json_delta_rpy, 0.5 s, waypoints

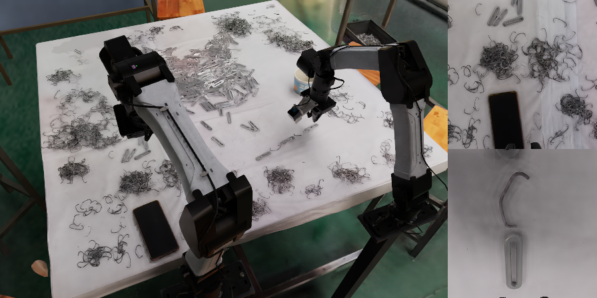R 405 -243 49, 6 -5 -100, 98 21 5, 24. L 272 316 314, 47 -2 -88, -3 -100 1, 12. Camera -293 356 847, 62 -25 -74, -36 -93 0

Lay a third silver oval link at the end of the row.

{"right": {"position": {"x": -79.1, "y": -40.4, "z": 104.0}, "rotation": {"roll": -0.5, "pitch": 3.2, "yaw": -0.2}}, "left": {"position": {"x": 0.2, "y": -0.8, "z": -0.6}, "rotation": {"roll": 0.1, "pitch": 0.1, "yaw": -0.4}, "grip": 0.14}}
